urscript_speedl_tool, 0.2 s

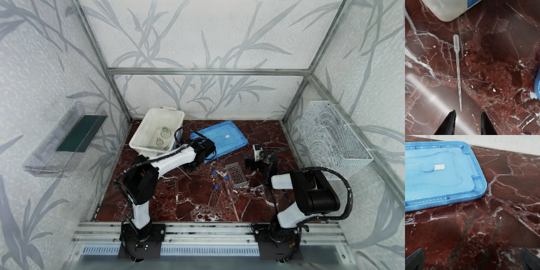R 295 820 523, -15 48 86, 98 -5 20, 95. L -70 782 441, -26 92 30, 73 -1 68, 26. Camera 884, 0 77 64, 100 0 0

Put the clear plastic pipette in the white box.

speedl(in_tool([0.000, 0.000, 0.000, 0.00, 0.00, 0.00]), a=5) # right
rq_move(0) # right
speedl(in_tool([-0.013, 0.007, 0.017, 0.00, 0.01, -0.08]), a=5) # left
rq_move(186) # left
